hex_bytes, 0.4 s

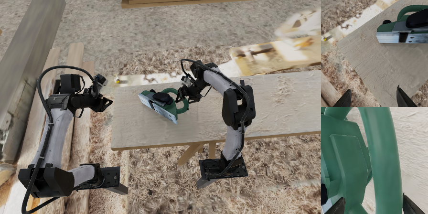R 100 823 505, -51 84 -15, 82 54 19, 71. L -266 687 439, 41 74 53, 81 -4 -58, 57. Camera 932, -2 87 50, 100 2 0

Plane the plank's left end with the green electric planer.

75D7E25377AE83C8133848177FC7EF80D8138125E1
